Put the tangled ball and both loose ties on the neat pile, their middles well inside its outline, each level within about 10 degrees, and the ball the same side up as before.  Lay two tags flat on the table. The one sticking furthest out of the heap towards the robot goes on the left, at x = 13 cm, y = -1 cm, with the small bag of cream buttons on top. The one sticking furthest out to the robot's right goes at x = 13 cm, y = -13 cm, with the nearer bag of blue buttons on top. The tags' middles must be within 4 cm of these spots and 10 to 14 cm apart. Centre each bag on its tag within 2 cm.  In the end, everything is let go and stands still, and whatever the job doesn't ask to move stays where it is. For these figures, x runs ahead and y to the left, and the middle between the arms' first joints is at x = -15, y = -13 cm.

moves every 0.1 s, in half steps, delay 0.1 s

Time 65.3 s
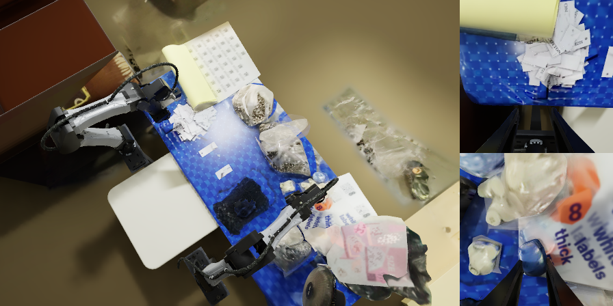C577 R575807268525596513546500411034 L439787358517598515557503418048

R493468500503498495500 L502500497499506494500
R493468500 L504498498501504496500
R493468500 L504496501
R496470499 L504498501
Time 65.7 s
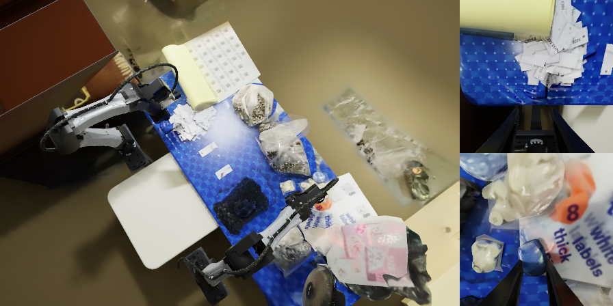C577 R575805268526596513546500411034 L438787358518597513556501417048

R498480499 L504498501
R497494498 L503500502
R495506497 L503500502
R494508498
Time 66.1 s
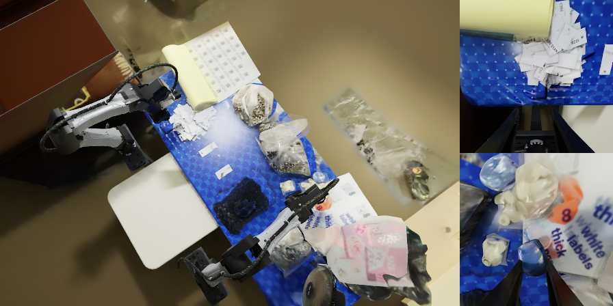C577 R575802268528595515546500411034 L439787358519597514555501417048

R497506498
R497506498
R498506499
R498504499
